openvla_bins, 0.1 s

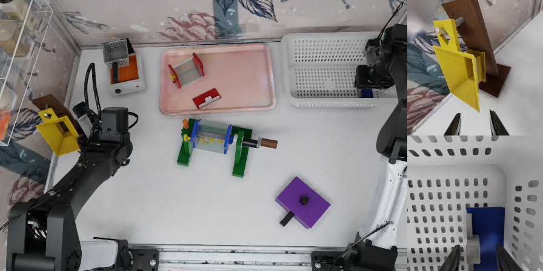R 520 -168 986, 9 14 99, 100 1 -10, 41. L -339 3 867, -74 -16 65, 62 -55 56, 31. Camera 905, -8 -40 -91

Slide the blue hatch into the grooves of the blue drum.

128 128 128 128 128 128 108 128 128 128 128 128 128 87
